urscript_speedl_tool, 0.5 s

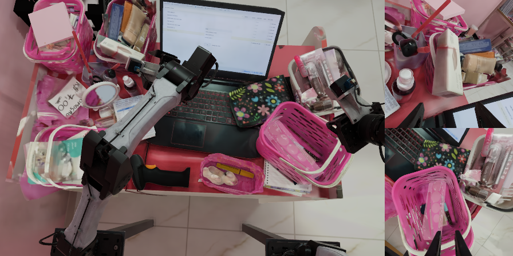R 314 612 184, -23 90 38, 84 -1 54, 19. L -149 699 393, -67 43 61, 40 -49 78, 65. Camera 860, -3 96 28, 100 3 0

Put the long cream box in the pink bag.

speedl(in_tool([-0.011, 0.041, -0.031, -0.09, 0.04, 0.17]), a=5) # right
rq_move(203) # right
speedl(in_tool([0.000, 0.000, 0.000, 0.00, 0.00, 0.00]), a=5) # left
rq_move(78) # left
